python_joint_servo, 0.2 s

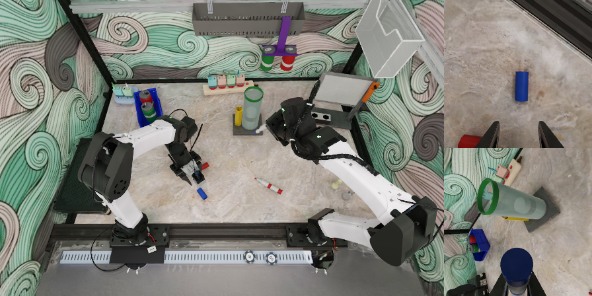R joints 29 67 58 -30 6 69, 318 -147 232, 73 28 -63, -36 -62 -70, 17. L joints -29 99 63 -66 26 116, 185 119 71, -37 -31 -88, -62 79 -2, 39. Camera -157 2 876, 51 2 -86, 0 -100 -2
right.servo_j([0.505, 1.176, 1.009, -0.521, 0.112, 1.200])
right.gripper.move(0.017)
left.servo_j([-0.498, 1.720, 1.104, -1.144, 0.458, 2.028])
left.gripper.move(0.039)

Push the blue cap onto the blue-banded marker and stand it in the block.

right.gripper.move(0.000)
left.servo_j([-0.501, 1.717, 1.108, -1.176, 0.471, 2.027])
left.gripper.move(0.040)
